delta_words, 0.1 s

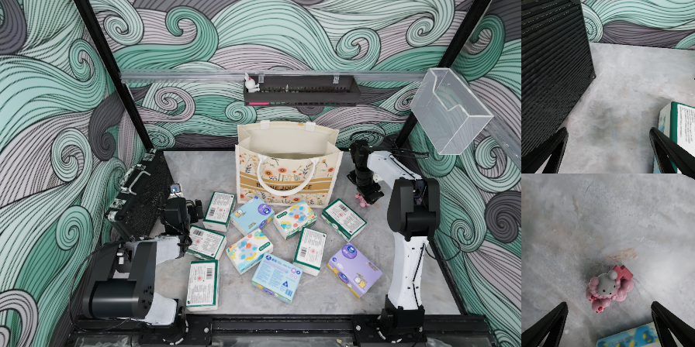R 407 812 580, 32 94 9, 33 -2 -94, 94. L -277 778 503, -23 48 85, 97 4 24, 94. Camera 880, 0 77 64, 100 0 0

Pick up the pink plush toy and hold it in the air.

R right 6 down 22 away 4 ccw 1
